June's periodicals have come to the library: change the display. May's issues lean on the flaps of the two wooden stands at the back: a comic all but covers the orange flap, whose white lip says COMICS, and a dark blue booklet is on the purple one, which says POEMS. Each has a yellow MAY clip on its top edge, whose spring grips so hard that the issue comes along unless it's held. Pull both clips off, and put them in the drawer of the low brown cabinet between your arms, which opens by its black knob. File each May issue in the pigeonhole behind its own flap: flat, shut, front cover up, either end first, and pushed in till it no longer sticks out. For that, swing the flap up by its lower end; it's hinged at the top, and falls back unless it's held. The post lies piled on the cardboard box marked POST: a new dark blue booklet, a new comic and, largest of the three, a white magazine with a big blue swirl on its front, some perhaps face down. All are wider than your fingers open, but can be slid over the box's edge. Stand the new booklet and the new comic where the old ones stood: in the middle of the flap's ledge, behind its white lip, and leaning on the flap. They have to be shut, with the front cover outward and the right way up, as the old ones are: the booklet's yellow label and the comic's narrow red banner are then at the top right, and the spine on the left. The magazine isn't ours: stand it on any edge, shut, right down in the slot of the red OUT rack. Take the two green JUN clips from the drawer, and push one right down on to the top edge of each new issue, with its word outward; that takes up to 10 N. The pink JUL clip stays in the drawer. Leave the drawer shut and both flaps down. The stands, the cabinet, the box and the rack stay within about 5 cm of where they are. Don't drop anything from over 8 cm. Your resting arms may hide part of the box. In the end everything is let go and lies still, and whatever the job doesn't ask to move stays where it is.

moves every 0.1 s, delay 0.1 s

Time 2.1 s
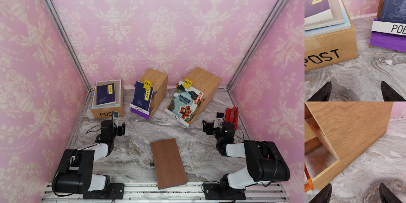C551 R590698375484540590598513512066 L447704367504556583598514486075

R486485500508483512490 L525505474488515508494
R484481500509481513490 L526505472487516509494
R488483500508484511495 L524503478490514508500
R487479500509483512490 L525500475489515508493
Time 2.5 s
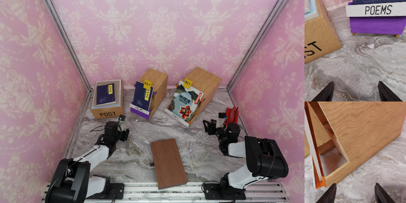C551 R588696375467534588594524526056 L455704359511565575593519470069

R486474501510480513490 L525502471487516510493
R490477502508484510494 L520500476490513508500
R488474502509483511494 L520499473490514508494
R486473501509480512494 L521501468488515510494
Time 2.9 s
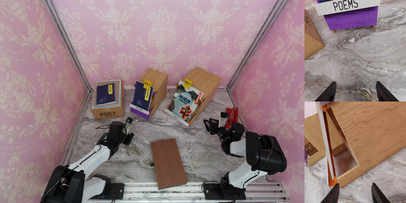C551 R585692375451524584586531541044 L461704353516573566587522455060

R490479501507484510500 L518500474490513508500
R488477502507482510500 L518497472490514509494
R485474502508480511500 L518498468488515510494
R488478503507484509500 L515498473491513508500
